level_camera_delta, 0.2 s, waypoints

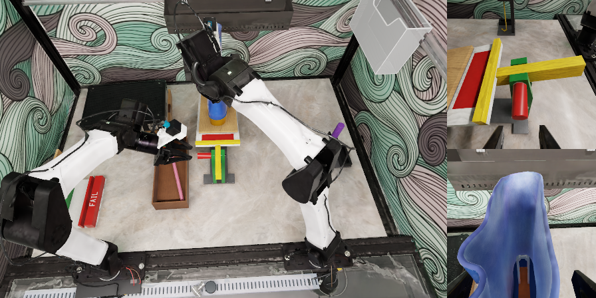R -31 487 576, 1 45 89, 100 -1 0, 92. L -108 663 396, 89 46 2, 3 -2 -100, 32. Camera 853, 0 85 52, 100 1 0

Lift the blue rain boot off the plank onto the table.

R497504518500498500501 L500500500500500500501
